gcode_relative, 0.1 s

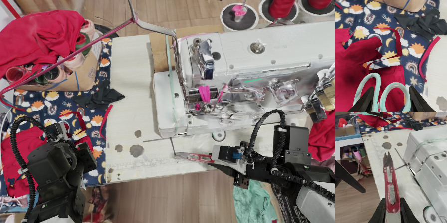R 240 -72 84, 25 81 -53, 97 -24 8, 21. L 269 304 53, 65 27 -71, 41 -91 2, 50. Camera 133 36 649, 40 2 -92, 2 -100 -1

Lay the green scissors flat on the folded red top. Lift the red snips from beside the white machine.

T1 G91 G1 X-0.4 Y4.9 Z1.3 A-0.1 B-0.1 C0.9 S0.0
T2 G91 G1 X1.5 Y9.3 Z0.6 A0.0 B0.0 C1.1 S9.4
